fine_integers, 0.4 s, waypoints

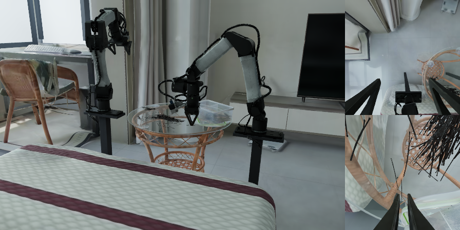R 10 -91 13, 1 1 -100, 98 19 1, 16. L 273 446 300, 44 -1 -90, 1 -100 1, 94. Camera -1223 -476 447, 89 35 -29, 37 -93 1
956,-9082,1310,-19953,-24257,-137,1556,27310,44563,29976,30504,211,7052,9400

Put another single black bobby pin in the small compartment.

790,-9032,1305,-20144,-24237,-12,0,27297,44550,29999,30497,206,7063,9400
